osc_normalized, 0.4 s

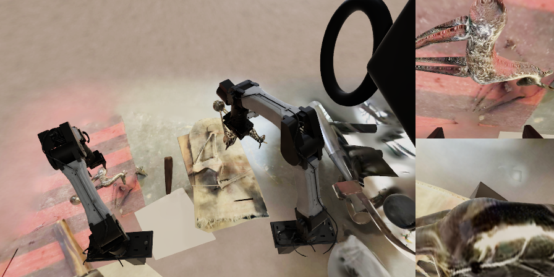R 369 -123 389, 6 -5 -100, -81 -58 -2, 49. L 373 510 145, -11 -7 -99, 53 -85 0, 67. Camera -189 27 1196, 56 -3 -83, -7 -100 0

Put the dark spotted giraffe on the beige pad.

[-0.166, 0.303, -0.077, 0.005, -0.020, 0.030, 0.78, 0.000, 0.000, 0.000, 0.000, 0.000, 0.000, -0.43]
